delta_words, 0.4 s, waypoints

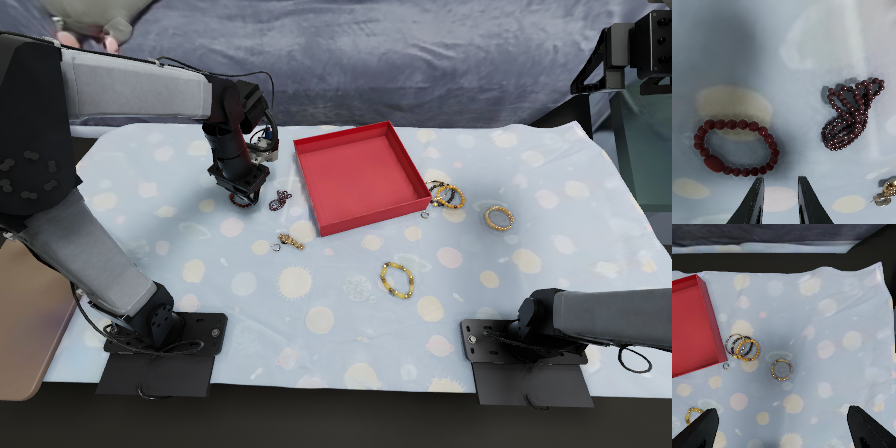R 364 237 343, 0 88 48, 100 1 0, 92. L -189 512 361, -1 100 -4, 88 -1 -47, 26. Camera 548, 0 87 50, 100 0 0

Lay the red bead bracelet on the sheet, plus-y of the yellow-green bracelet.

R right 0 tipaway 0 L right 1 down 10 away 8 tipaway 1 ccw 2 close 1
